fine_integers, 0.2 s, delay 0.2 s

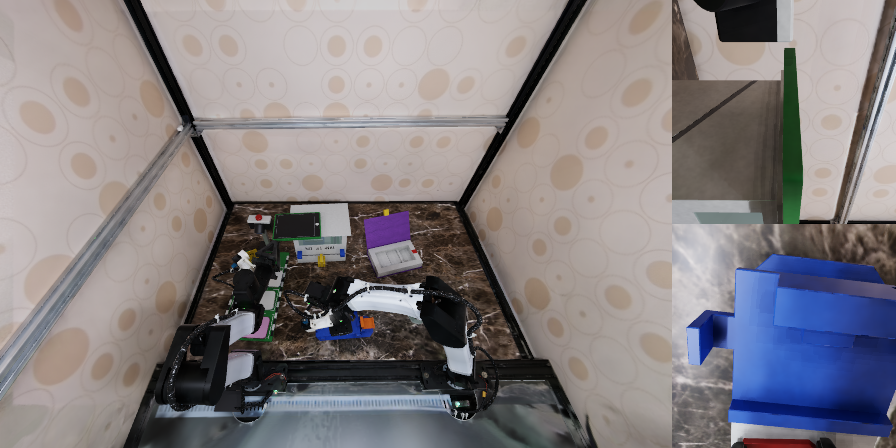R 136 50 49, -2 3 -100, 98 18 -2, 30. L 349 260 192, 97 -24 0, 0 1 100, 46. Camera -130 60 887, 64 -1 -76, -1 -100 0
13644,4958,4857,-19938,-23800,-103,3049,34915,26046,19204,13105,10330,10244,4565

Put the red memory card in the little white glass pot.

13201,3616,6603,-20197,-23815,713,2377,34889,26046,19214,13090,10337,10231,4467
